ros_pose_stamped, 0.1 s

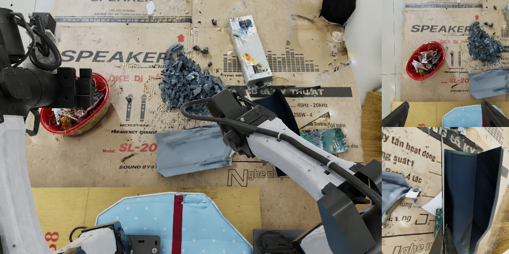R 280 -126 84, 38 -36 -86, 24 -85 46, 2. L 279 267 335, 49 1 -87, 0 -100 -1, 92. Camera 3 2 854, 35 6 -93, 2 -100 -5
right_pose: {position: {x: 0.2801, y: -0.1265, z: 0.0845}, orientation: {x: 0.949, y: 0.164, z: 0.161, w: 0.215}}
right_gripper: {position: 0.0017}
left_pose: {position: {x: 0.2786, y: 0.2666, z: 0.3347}, orientation: {x: -0.967, y: 0.002, z: -0.255, w: 0.004}}
left_gripper: {position: 0.0918}

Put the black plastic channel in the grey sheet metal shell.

right_pose: {position: {x: 0.2646, y: -0.0860, z: 0.0915}, orientation: {x: 0.893, y: 0.360, z: 0.198, w: 0.185}}
right_gripper: {position: 0.0000}
left_pose: {position: {x: 0.2787, y: 0.2666, z: 0.3348}, orientation: {x: -0.967, y: 0.002, z: -0.256, w: 0.004}}
